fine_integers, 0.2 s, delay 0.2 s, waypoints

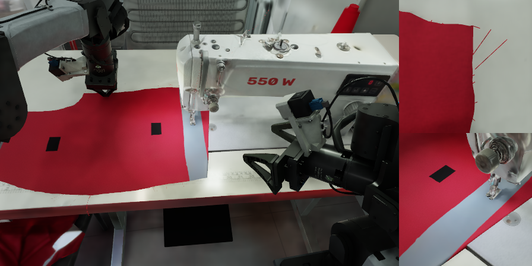R 201 -207 141, 72 58 -38, 62 -78 -1, 92. L 513 96 33, 30 7 -95, 95 -8 29, 39. Camera -81 -14 530, 63 -16 -76, -18 -98 6
20059,-20736,14054,-22140,-7681,-14760,9220,51279,9570,3285,21628,20192,3996,3918

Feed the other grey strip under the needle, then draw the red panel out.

20091,-20771,14059,-22223,-7584,-14725,9220,47995,11169,5906,23767,17408,3238,4012
